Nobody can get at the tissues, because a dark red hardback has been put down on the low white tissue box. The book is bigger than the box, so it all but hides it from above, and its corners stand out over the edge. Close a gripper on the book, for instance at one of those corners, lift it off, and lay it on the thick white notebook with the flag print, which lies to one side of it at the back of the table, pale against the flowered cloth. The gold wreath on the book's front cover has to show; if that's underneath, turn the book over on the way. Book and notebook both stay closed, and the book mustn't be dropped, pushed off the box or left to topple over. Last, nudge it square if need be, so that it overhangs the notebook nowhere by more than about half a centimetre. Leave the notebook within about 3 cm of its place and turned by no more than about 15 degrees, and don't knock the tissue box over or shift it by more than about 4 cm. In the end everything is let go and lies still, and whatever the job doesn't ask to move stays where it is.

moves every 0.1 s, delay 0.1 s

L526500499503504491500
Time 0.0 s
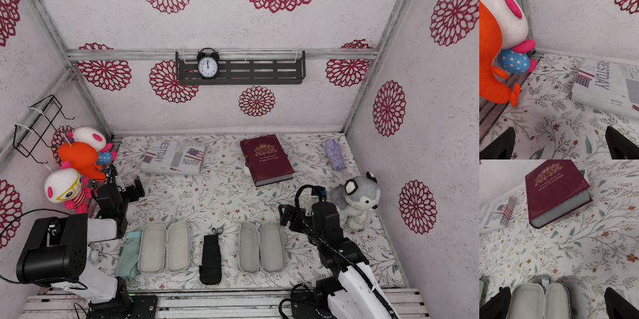C549 R543685355471556578589545502094 L392694391477532592596496526093

L553501498505508481500
L574500497507511473500
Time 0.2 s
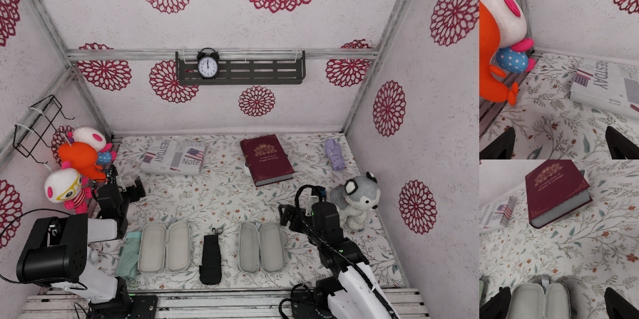C549 R543685355471556578589545502094 L398696391482534592597491522093

L579494497509510468500
L576489498509509465495
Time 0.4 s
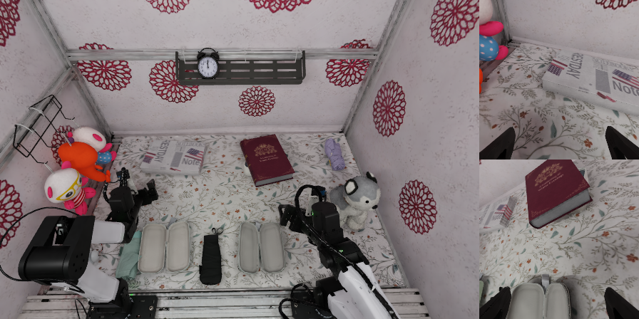C549 R543685355471556578589545502094 L409698390492535593597481515093

L573489499507508463495
L573492499503507462495
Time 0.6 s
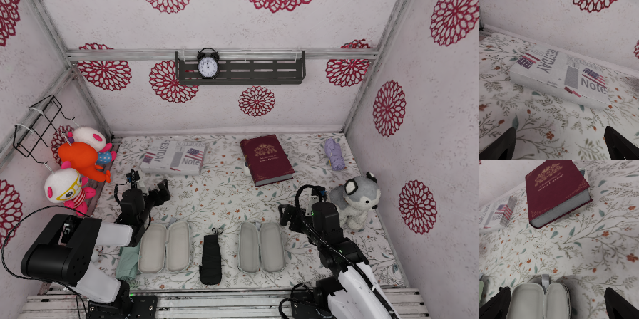C549 R543685355471556578589545502094 L423697389505532595594465507090

L573493499501508462500
L575490501499508462500
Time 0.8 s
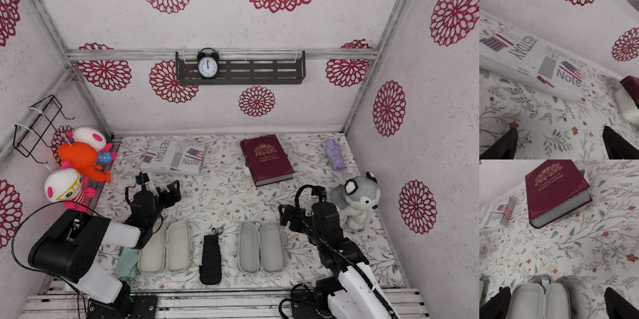C549 R543685355471556578589545502094 L435698388516532593587450502087

L575485504498508462500
L577483505496508461500
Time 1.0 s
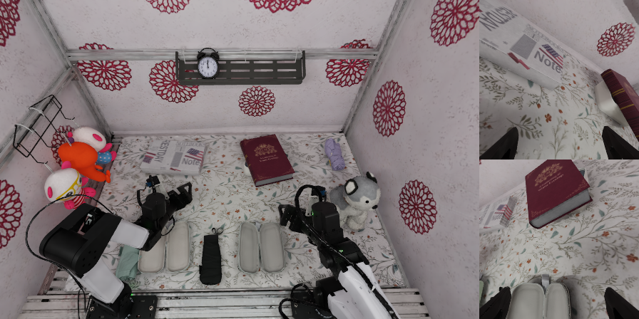C549 R543685355471556578589545502094 L448700387527531591577437499087

L578484504494509461500
L579487502491511462495
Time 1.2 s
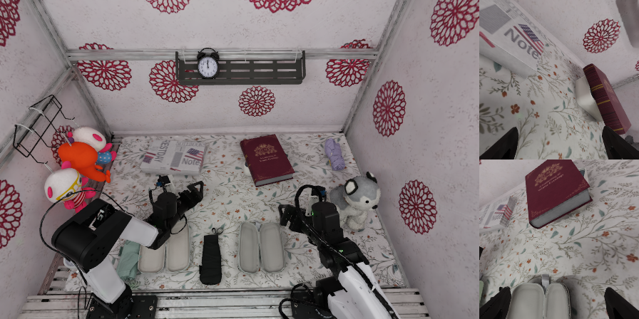C549 R543685355471556578589545502094 L460699387536529589565424498087

L580488501489512463495
L581488500486513464500
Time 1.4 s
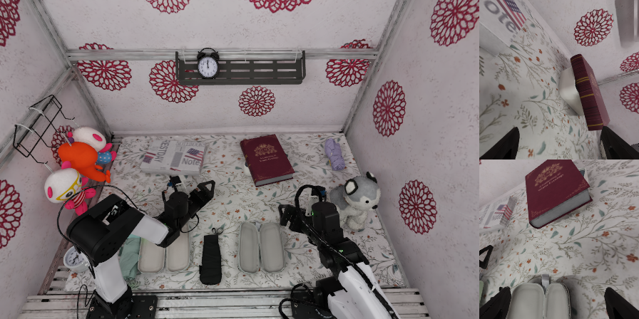C549 R543685355471556578589545502094 L473699387546527585552415499083

L582488498484514465500
L571490498485513470500
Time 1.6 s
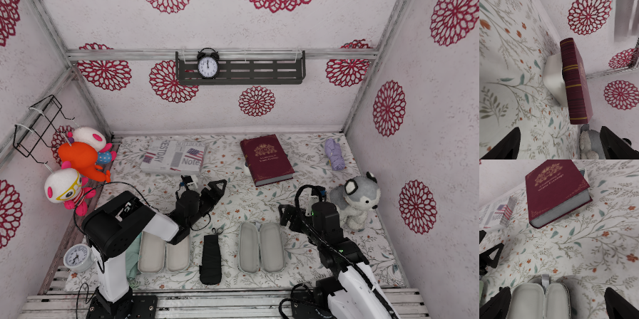C549 R543685355471556578589545502094 L489698387558523579533406503082

L560493497485512475500
L536496498489508483500
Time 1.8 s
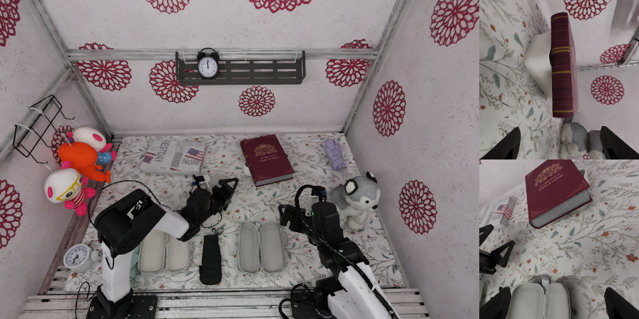C549 R543685355471556578589545502094 L497697387563521575524403506082

L520497498493505490500
L509498499496502495500
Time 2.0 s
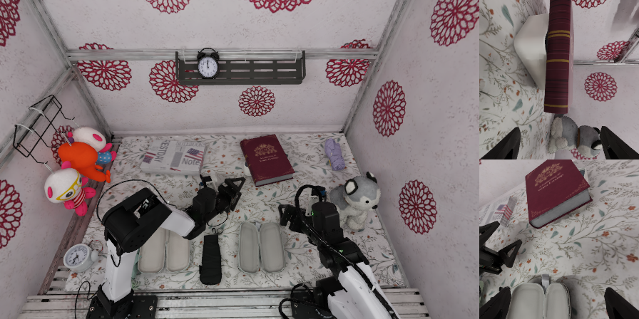C549 R543685355471556578589545502094 L502697387568519571516402511082

L507498500498502497500
L506498501499502498500
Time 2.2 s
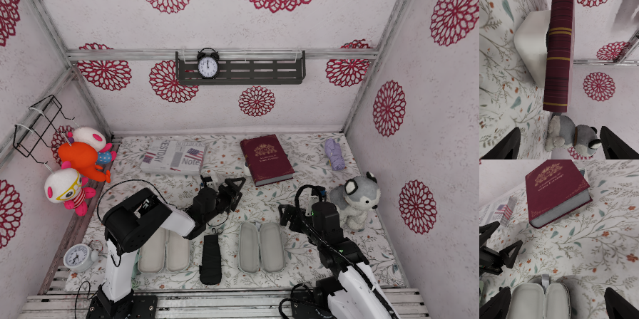C549 R543685355471556578589545502094 L502697386568519571514402512082

L506498501
L505498501
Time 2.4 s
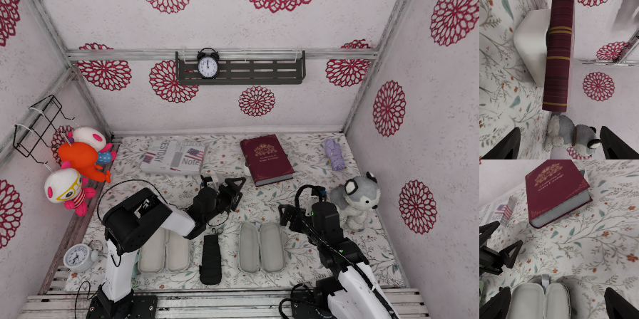C549 R543685355471556578589545502094 L503697387569519570514402513082

L503500500
hold
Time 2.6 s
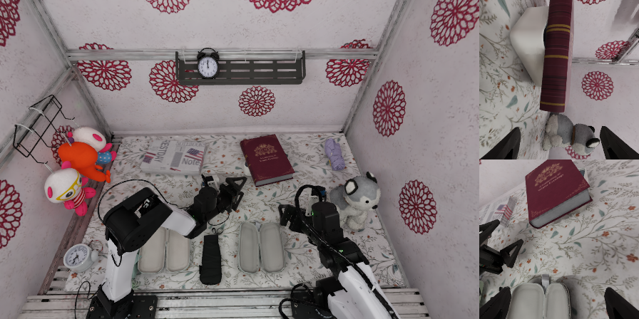C549 R543685355471556578589545502094 L504696387569518570513402513082

hold
hold
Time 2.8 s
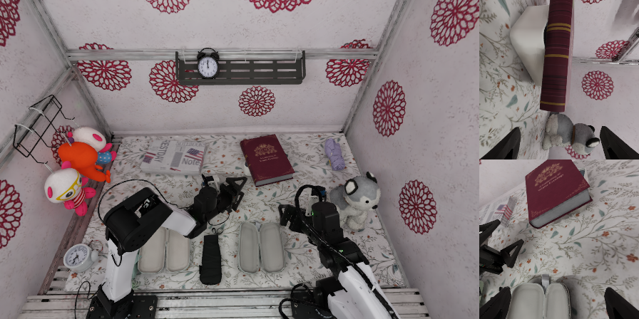C549 R543685355471556578589545502094 L504697387570518569513402513082

hold
hold
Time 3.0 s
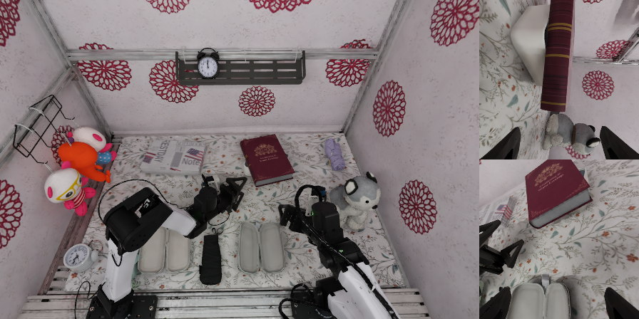C549 R543685355471556578589545502094 L504697387570518569513402513082

hold
L507505505504499496500
L515510510507499493500
L521511515509498491500
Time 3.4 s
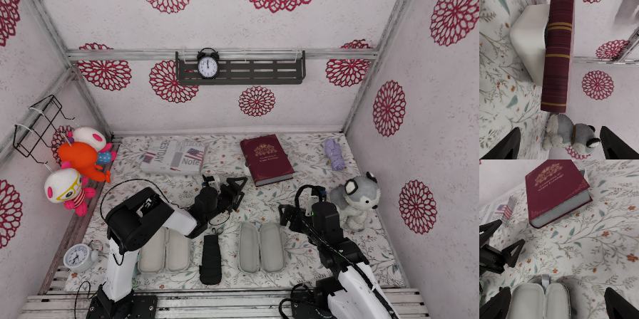C549 R543685355471556578589545502094 L505698387570517569512402512082

L522504517510498490500
L521488522510497490500
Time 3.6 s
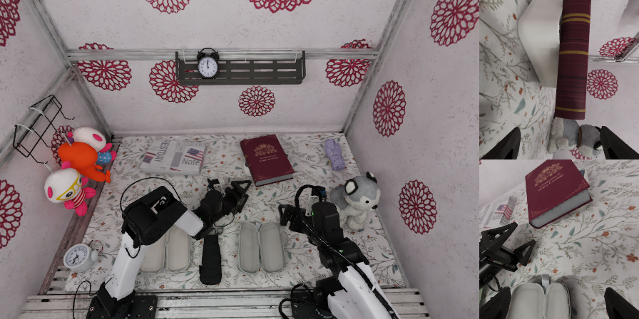C549 R543685355471556578589545502094 L509705389571516569511401511082

L521480526509497491500
L520481527507497493500
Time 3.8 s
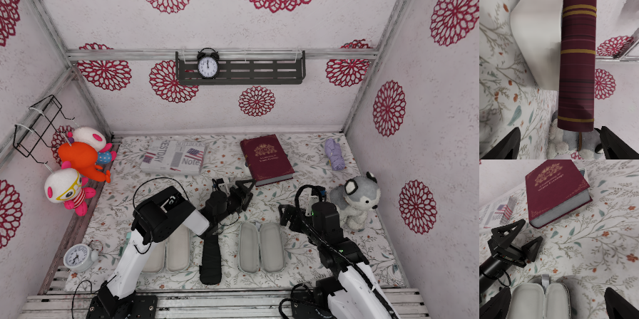C549 R543685355471556578589545502094 L515704394572509569506400506082

L520488526504497495500
L514498521501497498500
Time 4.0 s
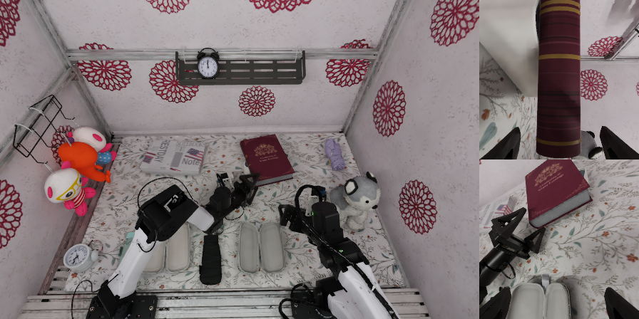C549 R543685355471556578589545502094 L518701397572503570502400502082

L508506515499497501500
L502508508498497502500
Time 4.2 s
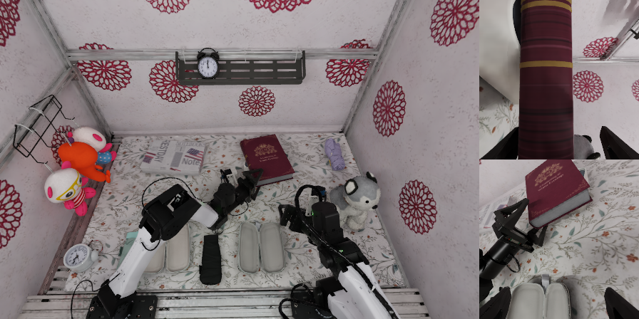C549 R543685355471556578589545502094 L521699400572501570501400501082

L499507505498497501500
L497505503
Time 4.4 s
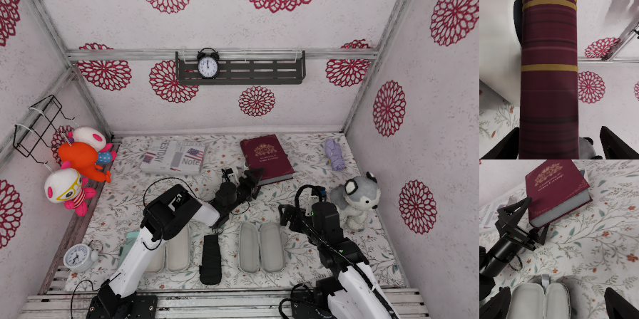C549 R543685355471556578589545502094 L522700401571502570501400502082

L497504503
L498503502500498501460
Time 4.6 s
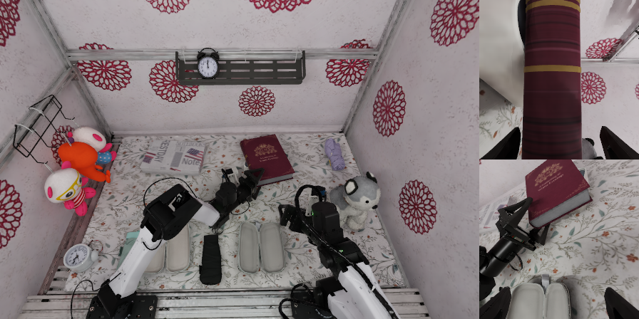C549 R543685355471556578589545502094 L522701401571502570501400502082

L498503502500498501460
L498503502500498501460
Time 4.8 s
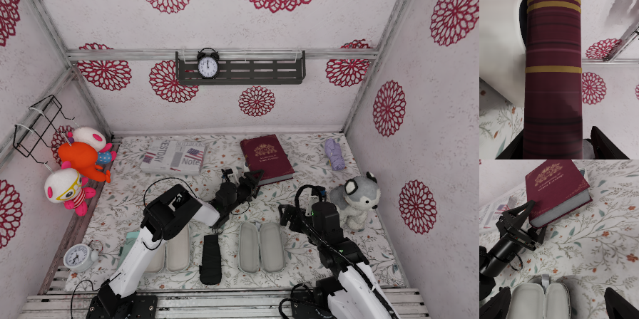C549 R543685355471556578589545502094 L522701401571503571502400502043

L498500502500499500460
L499498501501499500460
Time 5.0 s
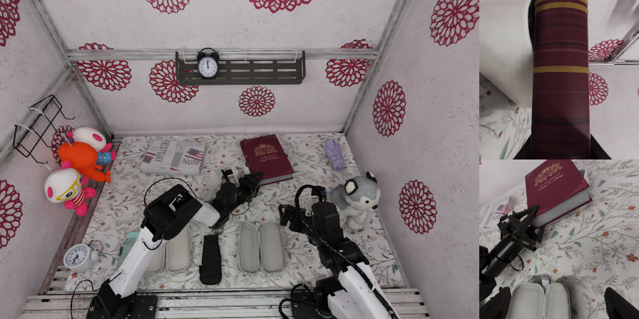C549 R543685355471556578589545502094 L522702402570504571502400503042

L499498501501499500460
L499498501501499500460
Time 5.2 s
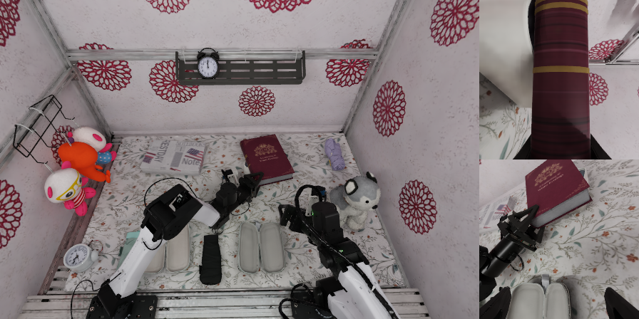C549 R543685355471556578589545502094 L522702401570504571502400503042

L499498501
L498498501
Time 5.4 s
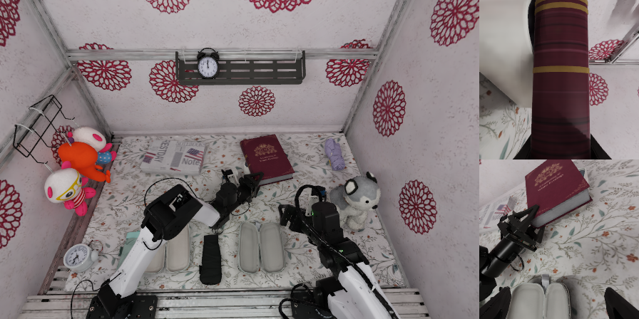C549 R543685355471556578589545502094 L522702401570504571502400503042

L499498501
L499498501
L499498501
L499498500
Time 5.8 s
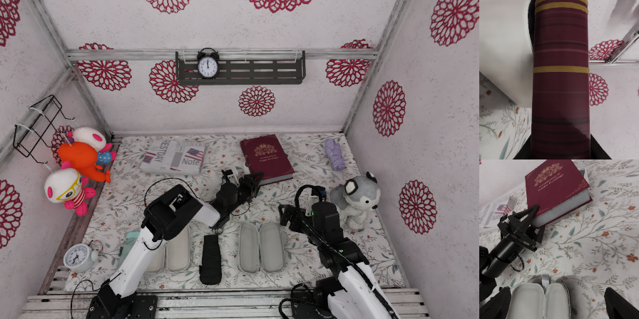C549 R543685355471556578589545502094 L522702401570504571502400503042

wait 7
L500484500502500498490
L500469500503500497490
L493455501504497496490
L486442502505494495490
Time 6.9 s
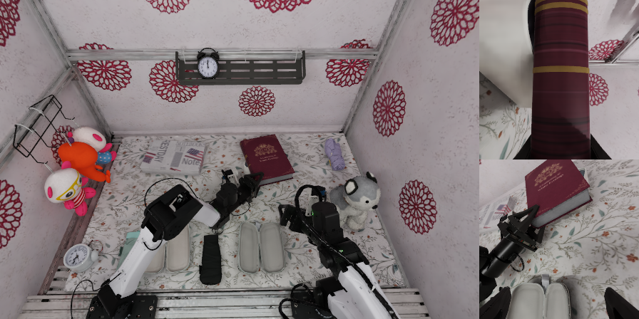C549 R543685355471556578589545502094 L521702401570504572503400503042

L461442507505483495490
L439446512506473495490
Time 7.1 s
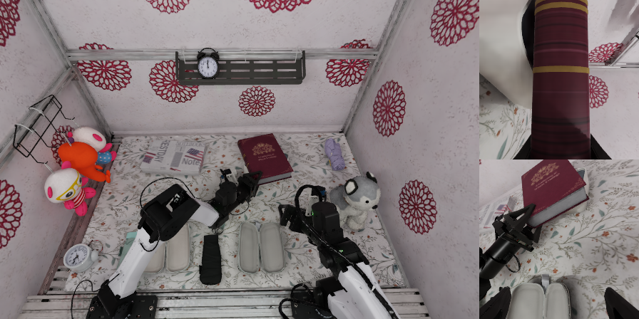C549 R543685355471556578589545502094 L518697401566505575503400503042

L420458517504465496490
L409467521504460497490
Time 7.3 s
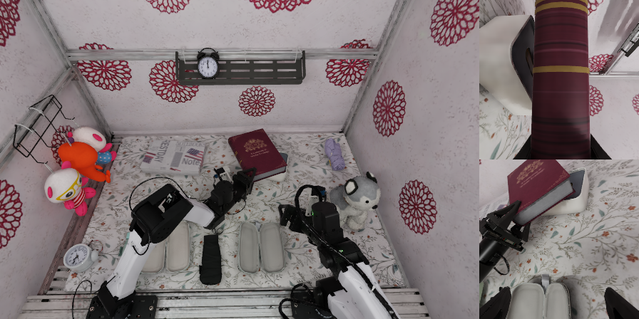C549 R543685355471556578589545502094 L511694402558505581504400503041

L406471522504458496490
L406471520505458496490
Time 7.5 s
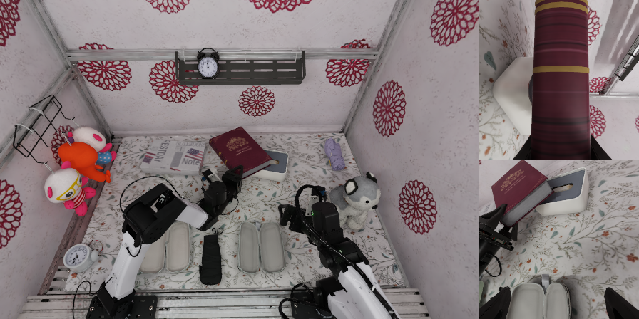C549 R543685355471556578589545502094 L498694405541507591506400505041

L408472517506458495490
L408475515506459495490
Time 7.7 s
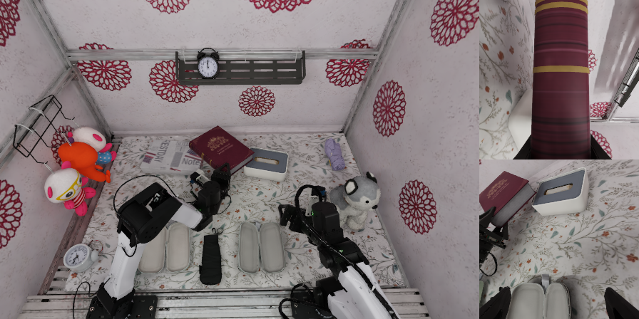C549 R543685355471556578589545502094 L484694408521508598507400507041

L408481513506459495490
L408487512505459495490
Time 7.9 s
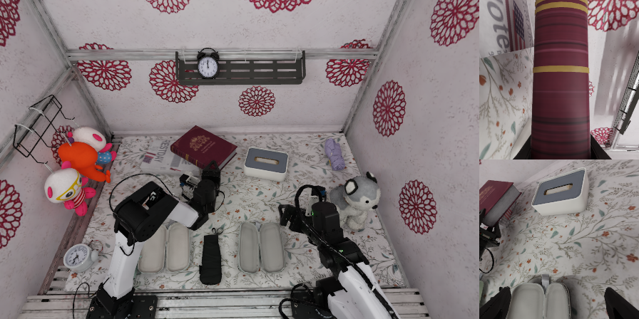C549 R543685355471556578589545502094 L471694410500507600506400507041

L420489509504464495490
L433494506503470496490
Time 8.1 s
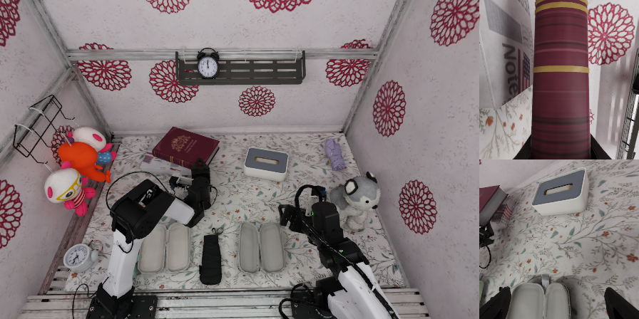C549 R543685355471556578589545502094 L453693413475505597505400507041

L460495503503481496490
L481495502503490496490
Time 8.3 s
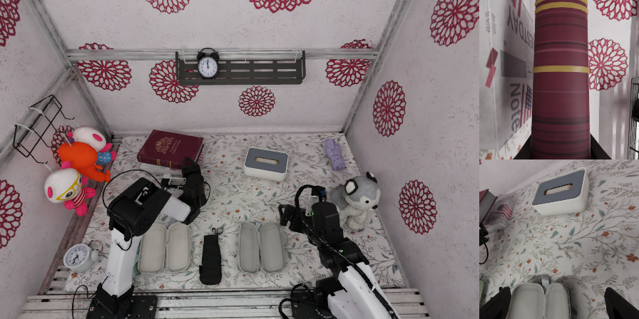C549 R543685355471556578589545502094 L444693413462505592504400507041

L496495502503496496490
L500496503503499497490
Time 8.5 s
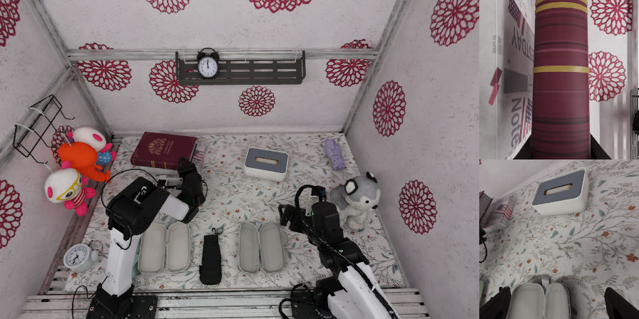C549 R543685355471556578589545502094 L442693413459504591503400506041

L502496503502500497490
L502496503502500497490
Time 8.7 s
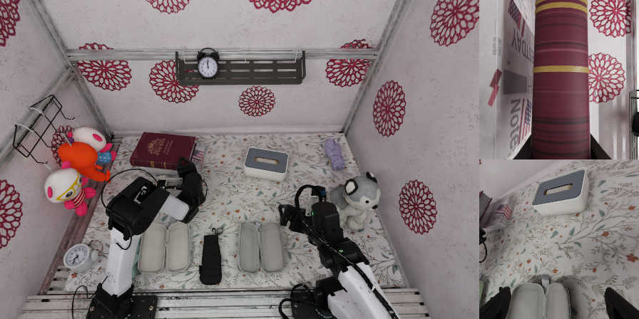C549 R543685355471556578589545502094 L442692413459504591503400505041

L502497503502500498490
L501498502
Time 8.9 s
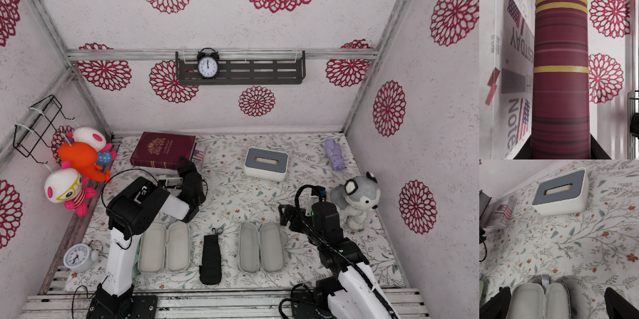C549 R543685355471556578589545502094 L443692414459503591501400504041

hold
hold
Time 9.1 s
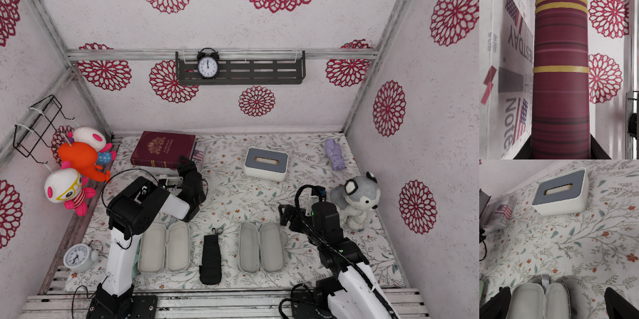C549 R543685355471556578589545502094 L443691414459503591501400504041

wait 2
L501510500499500499490
L502519500499500498490
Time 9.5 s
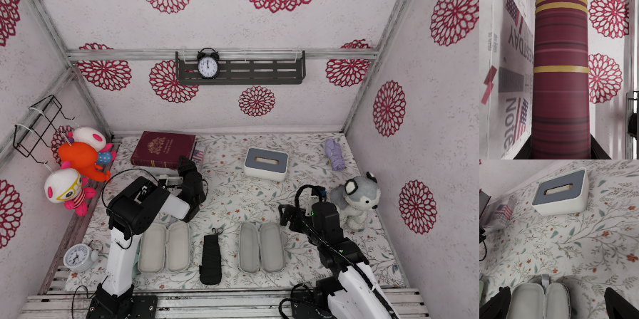C549 R543685355471556578589545502094 L443692414459503591500400504041

L503527500499500497490
L502529499500499496490
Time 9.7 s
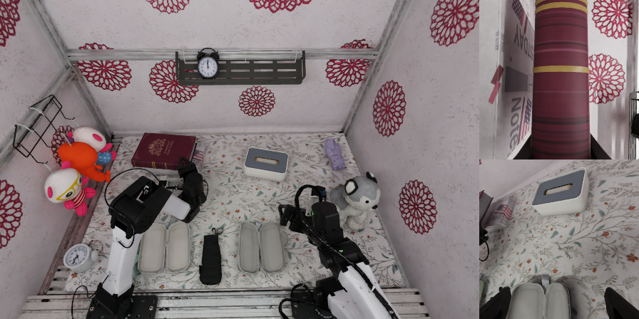C549 R543685355471556578589545502094 L443695414459504591500400505041

L503522499501499496490
L503515499502500497490
